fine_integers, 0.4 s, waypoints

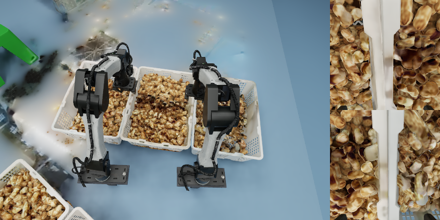R 365 -196 253, 8 -1 -100, -13 -99 0, 70. L 416 152 230, 5 -9 -99, -14 -99 8, 69. Camera -162 -36 1075, 49 -1 -87, 3 -100 2
36495,-19619,25291,31233,-2046,1281,6986,41637,15215,22973,30461,-2116,928,6875

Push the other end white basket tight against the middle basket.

36497,-19619,25294,31235,-2037,1313,6960,41372,15686,24739,30756,-2016,1003,6990
